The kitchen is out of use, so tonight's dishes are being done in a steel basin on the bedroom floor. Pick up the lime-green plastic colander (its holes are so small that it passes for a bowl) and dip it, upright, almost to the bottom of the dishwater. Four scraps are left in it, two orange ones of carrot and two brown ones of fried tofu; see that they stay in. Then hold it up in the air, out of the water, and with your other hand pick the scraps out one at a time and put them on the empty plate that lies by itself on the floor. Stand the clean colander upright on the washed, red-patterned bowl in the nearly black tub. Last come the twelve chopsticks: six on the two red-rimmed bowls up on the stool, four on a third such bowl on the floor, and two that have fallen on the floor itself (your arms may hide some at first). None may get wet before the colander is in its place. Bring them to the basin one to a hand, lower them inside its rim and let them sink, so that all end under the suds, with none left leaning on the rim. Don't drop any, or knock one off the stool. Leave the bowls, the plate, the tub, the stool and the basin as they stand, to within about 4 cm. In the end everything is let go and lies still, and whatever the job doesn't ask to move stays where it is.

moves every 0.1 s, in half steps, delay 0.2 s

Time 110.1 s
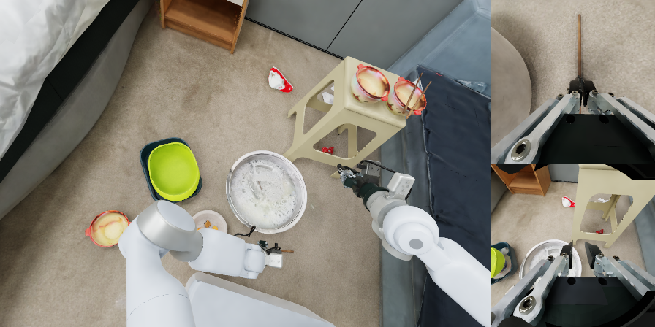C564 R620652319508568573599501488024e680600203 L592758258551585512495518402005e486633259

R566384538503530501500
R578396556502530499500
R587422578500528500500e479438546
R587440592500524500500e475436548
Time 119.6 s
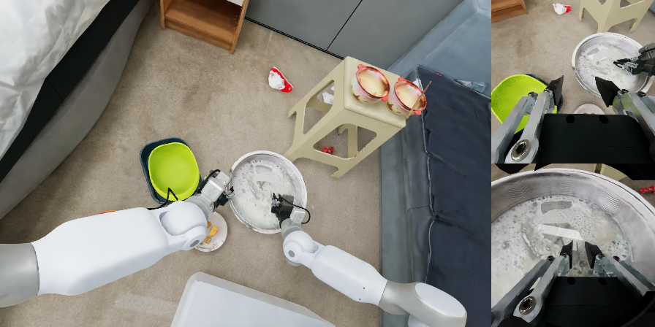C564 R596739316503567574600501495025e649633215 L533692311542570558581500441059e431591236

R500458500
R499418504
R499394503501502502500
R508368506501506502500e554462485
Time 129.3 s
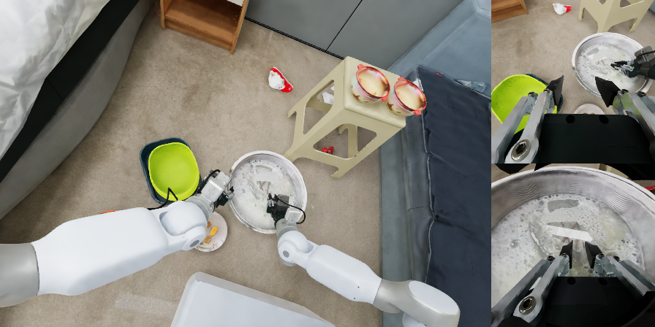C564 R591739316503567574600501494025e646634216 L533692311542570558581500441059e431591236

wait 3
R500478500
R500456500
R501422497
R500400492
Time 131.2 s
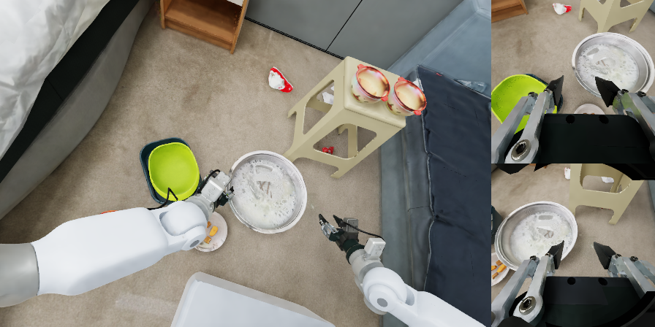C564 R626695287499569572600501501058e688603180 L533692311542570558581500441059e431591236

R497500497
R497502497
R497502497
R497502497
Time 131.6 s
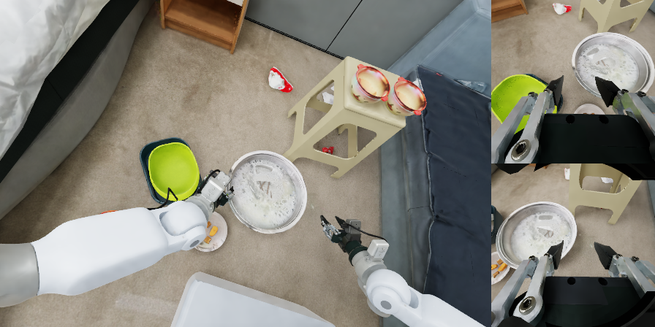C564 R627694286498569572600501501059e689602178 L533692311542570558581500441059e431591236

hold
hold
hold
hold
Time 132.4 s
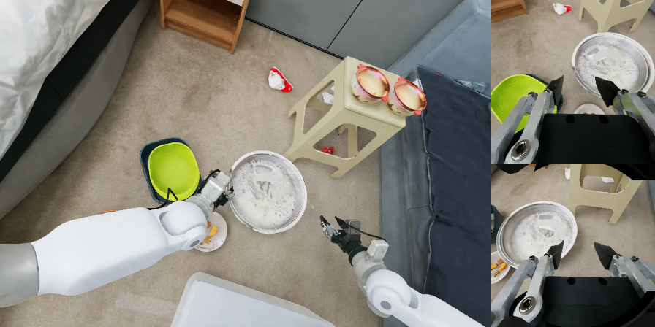C564 R626694286498570572600501501059e689602178 L533692311542570558581500441059e431591236

hold
hold
hold
hold
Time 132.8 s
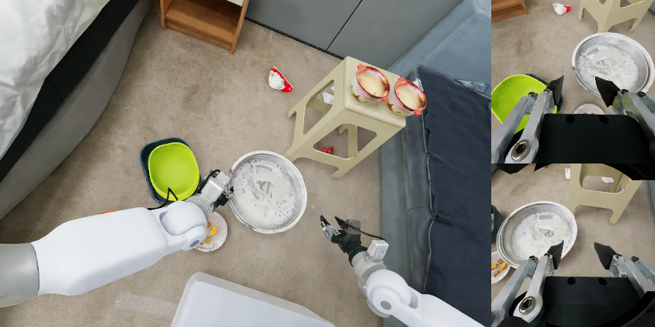C564 R626694286498570572600501501059e689602178 L533692311542570558581500441059e431591236

done
